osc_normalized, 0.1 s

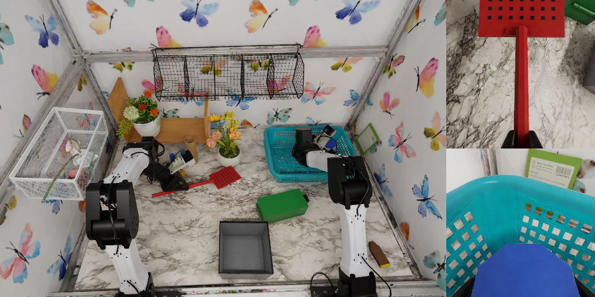R 567 -399 64, 46 -82 -33, -87 -49 1, 72. L 349 197 118, 0 -65 -76, -86 -39 33, 12. Camera -132 63 886, 65 -1 -76, -2 -100 -1

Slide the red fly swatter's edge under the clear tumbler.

[0.000, 0.000, 0.000, 0.000, 0.000, 0.000, -0.56, -0.029, 0.030, -0.064, -0.029, -0.099, -0.056, 1.00]
